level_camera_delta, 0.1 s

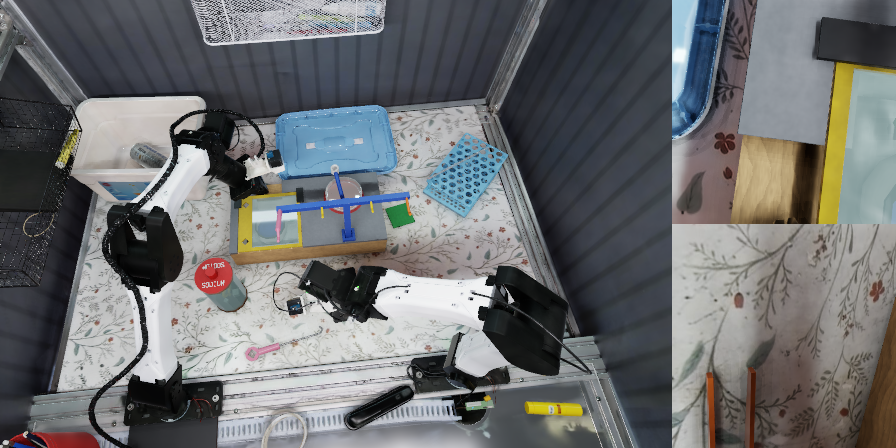R -17 861 279, -19 90 38, -21 -42 89, 32. L -200 844 538, 50 86 10, 23 -2 -97, 0. Camera 923, -2 89 46, 100 2 0

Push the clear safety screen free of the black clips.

R470495511526497513499 L501500505502498501500
